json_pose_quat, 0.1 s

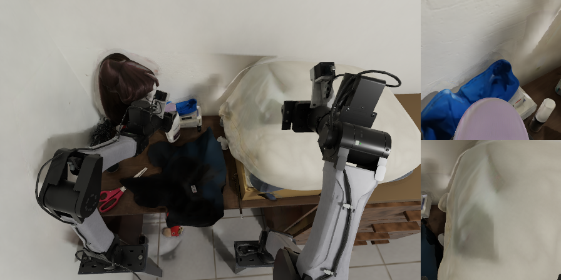R 277 -300 418, 82 -1 -57, -1 -100 1, 92. L 490 78 168, 81 -45 -38, -49 -87 0, 41. Camera -95 -48 849, 55 -3 -83, -4 -100 1
{"right": {"position": [0.277, -0.300, 0.418], "rotation": [0.006, 0.887, -0.004, 0.461], "gripper": 0.092}, "left": {"position": [0.490, 0.078, 0.168], "rotation": [0.139, 0.804, -0.209, 0.539], "gripper": 0.041}}

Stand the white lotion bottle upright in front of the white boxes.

{"left": {"position": [0.489, 0.078, 0.176], "rotation": [0.145, 0.785, -0.215, 0.563], "gripper": 0.000}}
